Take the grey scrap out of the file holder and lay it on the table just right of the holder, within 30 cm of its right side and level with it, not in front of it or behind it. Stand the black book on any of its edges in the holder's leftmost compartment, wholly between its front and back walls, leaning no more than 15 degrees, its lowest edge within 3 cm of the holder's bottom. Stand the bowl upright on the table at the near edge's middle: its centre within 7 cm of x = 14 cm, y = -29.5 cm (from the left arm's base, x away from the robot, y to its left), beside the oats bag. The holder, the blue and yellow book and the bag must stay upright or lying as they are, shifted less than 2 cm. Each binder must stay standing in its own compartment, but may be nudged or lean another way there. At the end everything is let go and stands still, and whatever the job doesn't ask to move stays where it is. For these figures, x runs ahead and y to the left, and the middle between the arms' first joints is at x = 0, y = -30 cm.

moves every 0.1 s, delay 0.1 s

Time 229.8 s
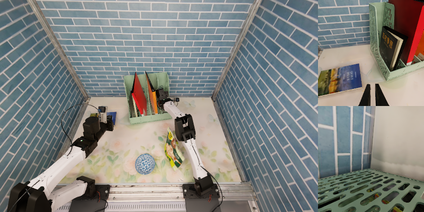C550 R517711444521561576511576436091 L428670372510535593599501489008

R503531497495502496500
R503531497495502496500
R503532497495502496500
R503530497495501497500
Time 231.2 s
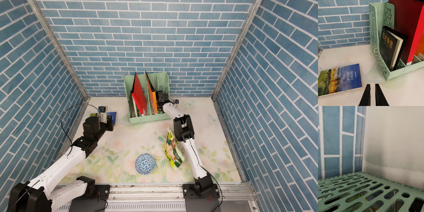C550 R518717444524563574512574434091 L428670372510535593599501489008

R501513497497500500500
R501513497497500500500
R500513496496499500500
R500513496496499500500
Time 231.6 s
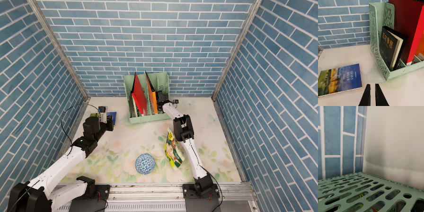C550 R518717444525562574512574434091 L428670372510535593599501489008

R499512497497499500500
R499512499498499501500
R498512500
R498512501499499501500
R498511502500498501500
R498511502
R498512502500498502500
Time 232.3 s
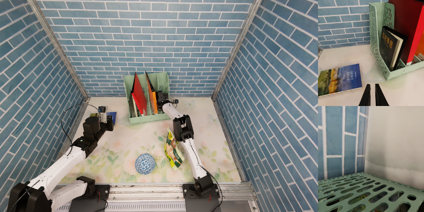C550 R518716445525560576512576436091 L428670372510535593599501489008

R498512501
R498512500
R499512499497498501500
R499513498497498501500
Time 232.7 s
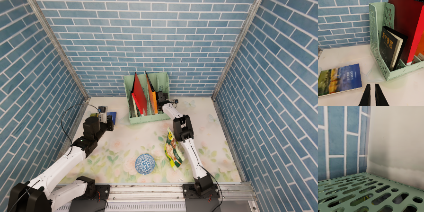C550 R517716446525559577511577438091 L428670372510535593599501489008

R499513498497498501500
R499512498497498501500
R499513497497498500500
R499513497496498500500
